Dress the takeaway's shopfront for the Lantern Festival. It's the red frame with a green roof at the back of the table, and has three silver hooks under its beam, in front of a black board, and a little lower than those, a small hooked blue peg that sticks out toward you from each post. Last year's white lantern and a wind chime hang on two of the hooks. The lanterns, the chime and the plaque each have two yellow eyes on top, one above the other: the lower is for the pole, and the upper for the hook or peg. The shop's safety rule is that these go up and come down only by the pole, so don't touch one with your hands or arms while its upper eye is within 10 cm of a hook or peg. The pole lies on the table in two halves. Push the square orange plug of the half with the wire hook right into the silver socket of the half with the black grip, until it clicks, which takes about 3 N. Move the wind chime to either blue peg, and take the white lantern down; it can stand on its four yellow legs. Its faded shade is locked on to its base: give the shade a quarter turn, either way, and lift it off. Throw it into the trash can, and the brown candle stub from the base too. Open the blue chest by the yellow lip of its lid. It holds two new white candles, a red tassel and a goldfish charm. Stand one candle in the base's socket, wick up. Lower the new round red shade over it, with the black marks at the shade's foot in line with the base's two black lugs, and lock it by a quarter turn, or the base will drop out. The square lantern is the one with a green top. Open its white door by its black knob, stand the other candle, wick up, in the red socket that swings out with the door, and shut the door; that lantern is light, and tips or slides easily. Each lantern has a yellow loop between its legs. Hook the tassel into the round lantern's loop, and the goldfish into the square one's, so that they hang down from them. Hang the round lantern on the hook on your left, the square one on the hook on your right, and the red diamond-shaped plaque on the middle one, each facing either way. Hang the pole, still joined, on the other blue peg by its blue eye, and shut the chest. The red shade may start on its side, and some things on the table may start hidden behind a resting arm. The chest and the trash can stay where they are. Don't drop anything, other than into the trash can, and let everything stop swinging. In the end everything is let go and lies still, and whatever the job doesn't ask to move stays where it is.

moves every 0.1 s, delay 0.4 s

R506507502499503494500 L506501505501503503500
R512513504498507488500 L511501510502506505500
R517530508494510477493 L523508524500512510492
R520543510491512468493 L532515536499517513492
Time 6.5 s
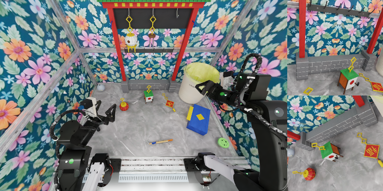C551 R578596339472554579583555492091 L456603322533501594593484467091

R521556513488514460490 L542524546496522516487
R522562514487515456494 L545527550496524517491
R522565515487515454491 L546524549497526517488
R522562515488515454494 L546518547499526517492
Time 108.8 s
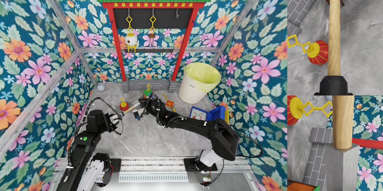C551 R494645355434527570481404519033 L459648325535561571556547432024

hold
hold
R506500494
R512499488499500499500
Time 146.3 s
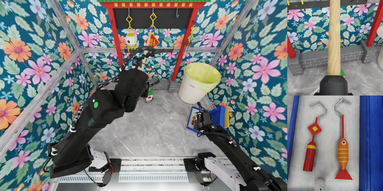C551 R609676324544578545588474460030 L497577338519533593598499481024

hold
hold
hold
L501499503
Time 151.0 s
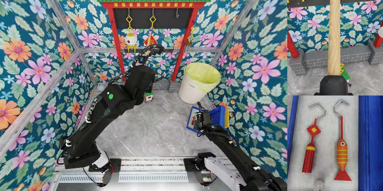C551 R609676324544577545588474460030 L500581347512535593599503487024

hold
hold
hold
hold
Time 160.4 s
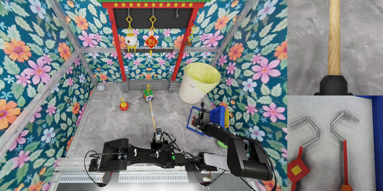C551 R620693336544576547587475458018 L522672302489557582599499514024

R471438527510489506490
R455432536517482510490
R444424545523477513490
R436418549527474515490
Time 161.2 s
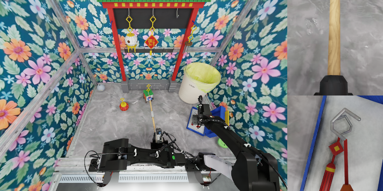C551 R605678336527585544596481478018 L522672302489557582599499514024

R428405544529471518490
R431408541528472517490
R433410538527473517490
R449420533525480513490
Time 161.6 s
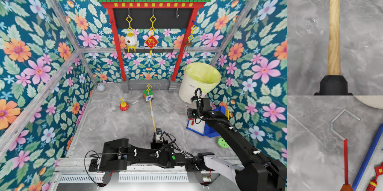C551 R586661345500581559600498503018 L522672302489557582599499514024

R462427530524486511490
R476438524522492508490
R483445521521495507490
R487448519521496506490
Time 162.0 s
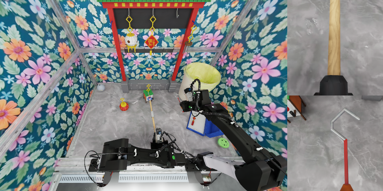C551 R568647353473573563595511528018 L522672302489557582599499514024

R488448519521497506490
R489448519521497506490
R489448519521498506490
R490451518520498505490
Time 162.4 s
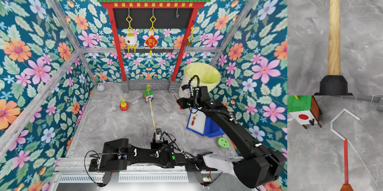C551 R563643355466571562593514534018 L522672302489557582599499514024

R493459515517499504490
R496469511513499503490
R498479509509500502490
R499488507506500502490
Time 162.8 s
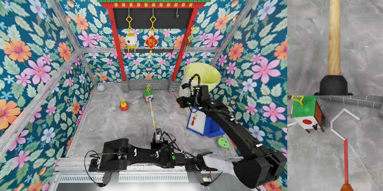C551 R561639356464567565592514536018 L522672302489557582599499514024

R500495505504500501490
R500499502
R501502501
R501504499
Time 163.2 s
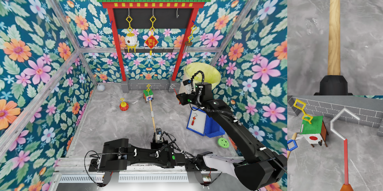C551 R560631359461559571591512539018 L522672302489557582599499514024

R502506499
R501506498
R501506498
R500505498
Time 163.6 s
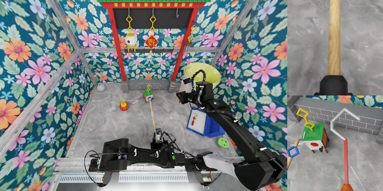C551 R559629360461555574591512540018 L522672302489557582599499514024

R501503499
hold
hold
hold
L504499503501499499490
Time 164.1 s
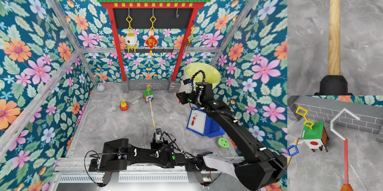C551 R560630360461556573591512540018 L522672302489557582599499514024

L508498506501499498490
L511497510501497497490
L515497513501497496490
L517498515501496496490
L516498515501496497490
L517498515501497497490
L516498515501497497490
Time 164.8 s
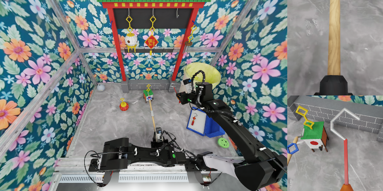C551 R560630360461556573591512540018 L523671304488557581599498516024

L512496515501499498490
L511493516501500498490
L507490514
L505485513502501498490
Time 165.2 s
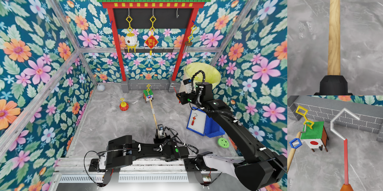C551 R560630360461556573591512540018 L527671309487557581598494521024

L503481509502502497490
L501476505502502496490
L501472503502502495490
L499470502502502494490
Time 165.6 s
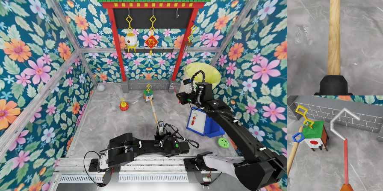C551 R560630360461556573591512540018 L528671314486557581597493522024

L500476502502501496490
L500483502502501497490
L500487502
L501487502502501498490
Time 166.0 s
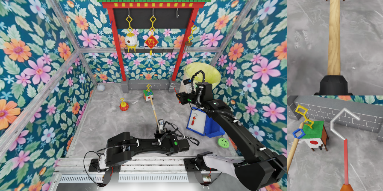C551 R560630360461556573591512540018 L528667315487557581597492521024

L501487502502501498490
L501487502502501498490
L501488502503500498490
L501490502503500498490
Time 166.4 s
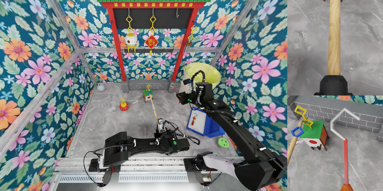C551 R560630360461556573591512540018 L528665315489558581597490521024

L501492503
L501494502
L501495502
L501495502
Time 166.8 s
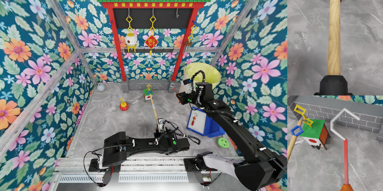C551 R560630360461556573591512540018 L528664315489558581597490520024

L501495502
L501496502
L500497502
hold
hold
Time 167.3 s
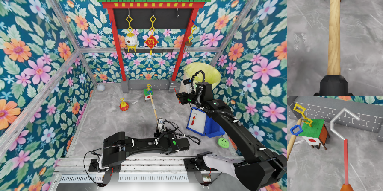C551 R560630360461556573591512540018 L528663315490558581597489520024

hold
hold
hold
hold
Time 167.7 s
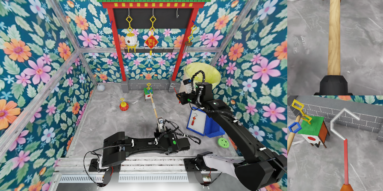C551 R560630360461556573591512540018 L528662315490556582597488520024

L499498499499500501490
L497496499499500502490
L496488499499500503490
L495482499499500504490
L496471498500502504490
L496464497501504505490
L494455497503508506490
L493449498505511507490
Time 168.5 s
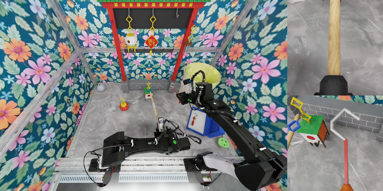C551 R560630360461556573591512540018 L528660315490556582597488520024

L490444499506514507490
L491441499507515507490
L493441498508516507490
L496442498508516507490
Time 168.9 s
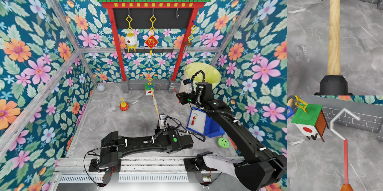C551 R560630360461556573591512540018 L528648316492555583598488516024

R499489508508504499490 L496444499508516507490
R498478516517508498490 L497444500508516506490
R488462521531512498490 L498444500508516505490
R478447523543514498490 L499442499507517504490
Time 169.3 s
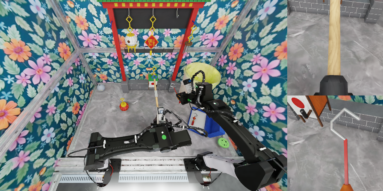C551 R560630360461556573591512540018 L523629316502549587600492503024

R469440520551514498490 L502444498507516503490
R466434518555516498490 L503447499506516502490
R466436515555516499490 L505455499505514501490
R466439513554516500490 L507461499503514500490
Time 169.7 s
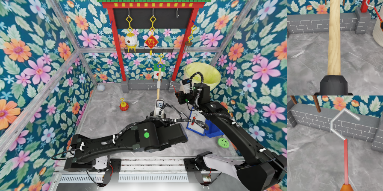C551 R556628361466547581593503537018 L518610316512542590599497488024

R471454514546514500490 L511470498501513498490
R475463513539512499490 L513476497500512497490
R486468515530511500490 L515484496499511496490
R492471518523509501490 L517490496498510495490
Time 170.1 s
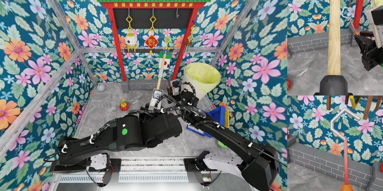C551 R540617364472507596594482529018 L514592316520534592597502478024

R500469521517508504490 L518496496497509495490
R505471524513507505490 L519498497496508494490
R508476523509506505490 L519499496496507494490
R510483523506506504490 L520500496496507494490
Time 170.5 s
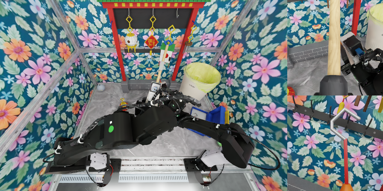C551 R530615370479478595594468514018 L511584317524531592596505474024

R507490516503504503490 L521503496496507495490
R503495510502502502490 L522505497496507495490
R500498507 L521505497497507495490
R500499506 L519504498497505496490
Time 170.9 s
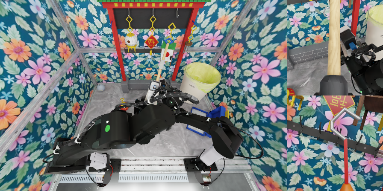C551 R530607376485467593595470505018 L511582317525530592596504473024

R500499506 L514504498498504497490
R500499506 L509504499
R500499505 L503501499
R501499503
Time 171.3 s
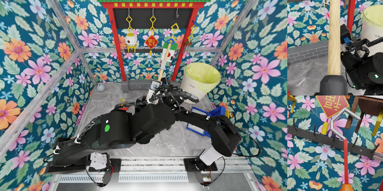C551 R532606378487466593596470503018 L513582316529531591595501469024

L498500500
L497500500
L497499500
L497499500
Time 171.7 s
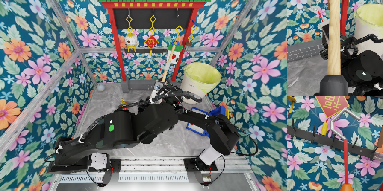C551 R531606379487465593596471502018 L517583316532532589594499466024

L496498500
L496498500
L497497500
L497497500
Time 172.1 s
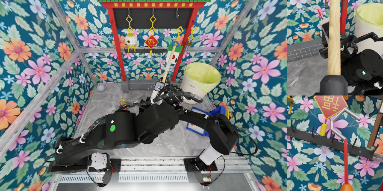C551 R532605380488464593596471502018 L517584316532532589594499466024

L498498500
L498498500
L498498500
R502502504500501500490 L498499500
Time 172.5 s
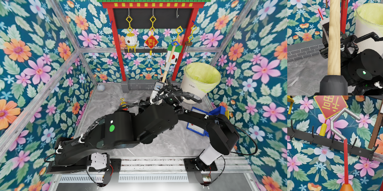C551 R532605380488464593596471502018 L517584316532532589594499466024

R505503507500502500490
R509504511500504500490
R511504513499504500490
R511503513500504500490
R510502511500503500490
R506503507
R502503503
